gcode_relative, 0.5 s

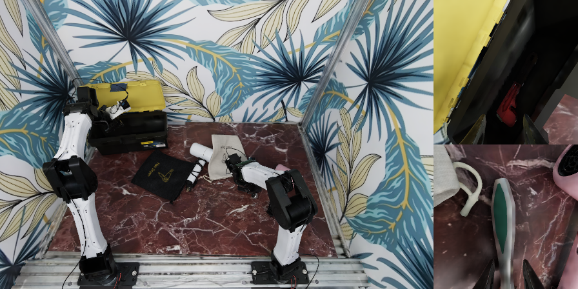R 329 -254 23, 23 -47 -85, -26 -87 41, 27. L 567 364 195, 59 -19 -79, -70 -61 -38, 40. Camera -111 -58 886, 62 -2 -78, -1 -100 2

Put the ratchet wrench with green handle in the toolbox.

T1 G91 G1 X-0.6 Y0.2 Z0.4 A0.1 B0.1 C0.1 S0.0
T2 G91 G1 X-0.2 Y0.2 Z-0.5 A0.1 B0.0 C0.3 S41.0
